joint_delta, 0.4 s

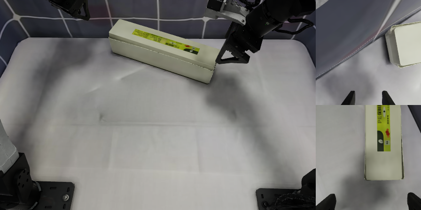R joints 16 97 80 -54 -23 -48, 344 -143 148, 18 45 -87, 93 -37 0, 87. L joints -4 118 107 -59 12 28, 472 246 142, 31 -22 -92, -56 -83 1, 33. Camera -72 10 549, 52 2 -86, 3 -100 -1

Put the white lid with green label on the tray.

R500505500499499499501 L500500500500500500501
